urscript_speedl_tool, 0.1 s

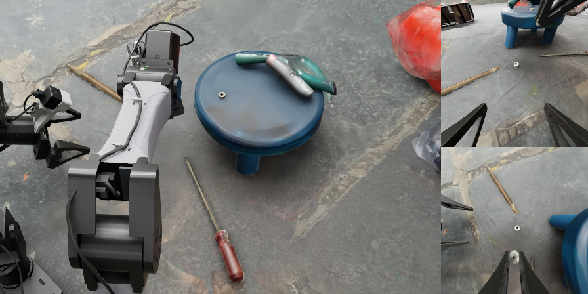R -140 723 594, -24 83 51, 93 4 37, 15. L -295 798 595, 83 46 31, 34 0 -94, 92. Camera 856, 0 82 57, 100 0 0

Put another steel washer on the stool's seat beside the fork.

speedl(in_tool([0.191, 0.057, -0.220, -0.13, 0.55, -0.21]), a=5) # right
rq_move(255) # right
speedl(in_tool([0.000, 0.000, 0.000, 0.00, 0.00, 0.00]), a=5) # left
rq_move(0) # left
